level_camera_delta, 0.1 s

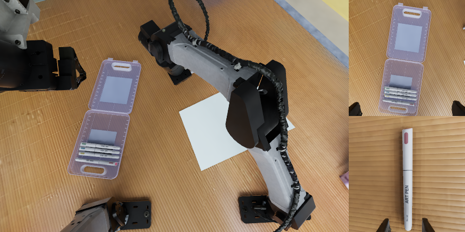R 34 520 370, 27 89 37, 48 21 -85, 35. L -215 266 180, -1 90 44, 100 -2 5, 93. Camera 560, 1 93 36, 100 -1 0

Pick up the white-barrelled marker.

R506515499498501493499
